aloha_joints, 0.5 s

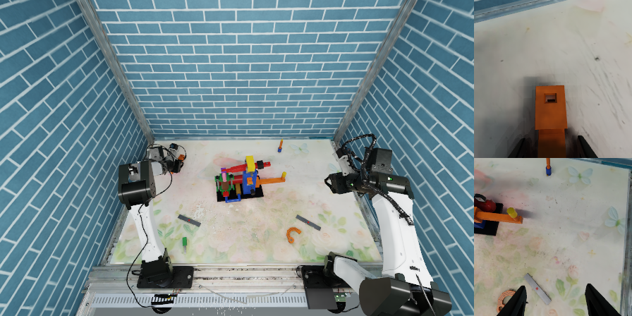R joints -15 61 67 -60 -18 -22, 274 -321 257, 60 14 -78, 23 -97 0, 54. L joints 13 130 81 3 22 22, 552 367 14, 70 -23 -68, -31 -95 0, 45. Camera -123 35 861, 64 0 -77, 0 -100 -1
[0.230, 2.275, 1.409, 0.048, 0.386, 0.386, 0.48, -0.260, 1.068, 1.174, -1.053, -0.314, -0.385, 0.57]

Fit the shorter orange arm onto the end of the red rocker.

[0.230, 2.276, 1.409, 0.055, 0.379, 0.379, 0.00, -0.260, 1.068, 1.174, -1.053, -0.314, -0.385, 0.58]
